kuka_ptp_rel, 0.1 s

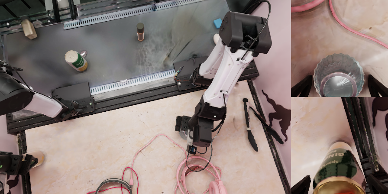R joints -51 83 59 -59 -5 -30, 179 -499 99, 14 -3 -99, -34 -94 -2, 93. L joints -25 77 30 -24 1 -1, 226 195 14, 30 -14 -94, -43 -90 0, 93. Camera 147 13 761, -16 4 -99, 23 97 0

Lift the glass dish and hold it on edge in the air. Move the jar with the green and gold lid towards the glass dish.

R: PTP_REL {A1 -0.09, A2 0.09, A3 -0.61, A4 0.70, A5 -0.01, A6 -0.09}
L: PTP_REL {A1 -0.01, A2 0.23, A3 -0.11, A4 0.33, A5 0.01, A6 -0.01}
L: GRIP(92.8)
